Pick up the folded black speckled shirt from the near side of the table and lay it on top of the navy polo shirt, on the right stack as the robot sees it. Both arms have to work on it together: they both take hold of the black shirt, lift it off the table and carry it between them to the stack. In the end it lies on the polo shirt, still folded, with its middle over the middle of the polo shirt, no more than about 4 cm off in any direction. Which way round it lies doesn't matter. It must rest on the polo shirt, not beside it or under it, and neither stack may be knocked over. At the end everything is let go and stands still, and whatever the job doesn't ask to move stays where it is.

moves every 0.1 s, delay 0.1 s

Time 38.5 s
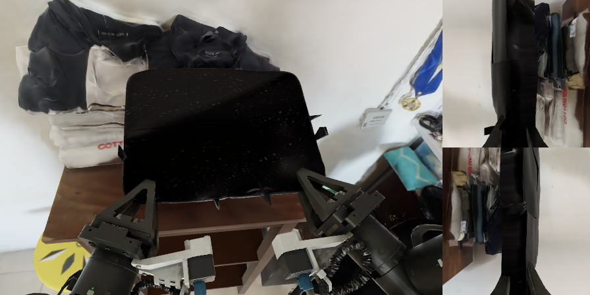C551 R534583303440499580501400499016 L481583297522498597497600503020

R505466535515497501500 L509471536510500501500
R503458536518498501500 L507467538511501500500
R501452538519498501500 L504467541510500499500
R500454538517498501500 L503469540510500499500
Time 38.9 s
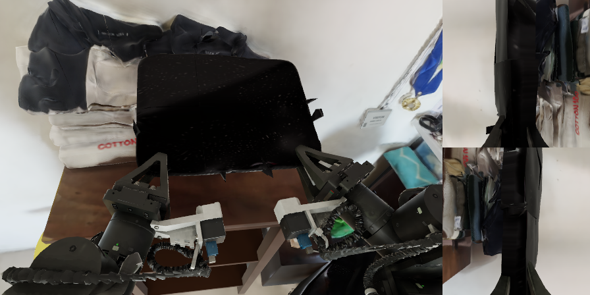C551 R536584315440498580501400499016 L483581308521495598494600506021

R499460539515498501500 L502473542508501499500
R499465540512498501500 L501478544506501499500
R498469539511498501500 L501480542505501499500
R498474541509499500500 L500485543504501499500
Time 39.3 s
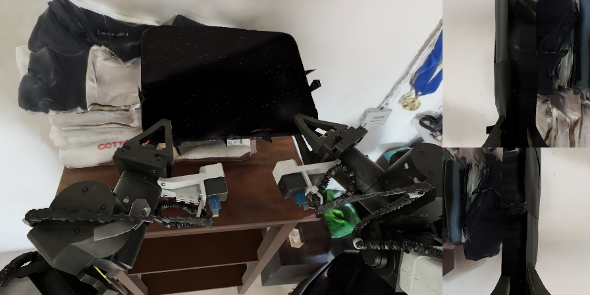C551 R536579329439494579503400494016 L484577321520492598494599510021

R497480542507499500500 L498490545502501499500
R496483541505499499500 L497494544
R494492540503499499500 L496502543498501498500
R493499538501499498500 L495510541496500498500
